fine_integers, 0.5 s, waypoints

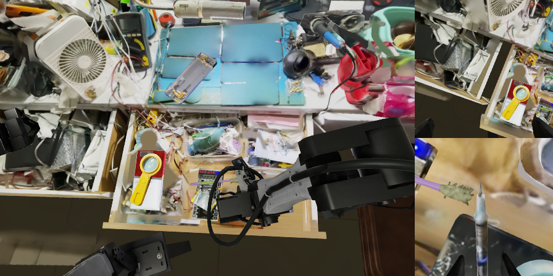R 78 -46 -94, 25 2 -97, 10 -99 0, 32. L 274 349 302, 47 -1 -88, -3 -100 -1, 92. Camera -3 3 702, 35 2 -94, -30 -95 -13
7847,-4645,-9371,-31028,-1568,-3953,3223,27396,34905,30192,30479,-408,7601,9180

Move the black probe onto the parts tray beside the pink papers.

7992,-3854,-7391,-30837,-1274,-4020,0,27399,34904,30200,30478,-409,7607,9180
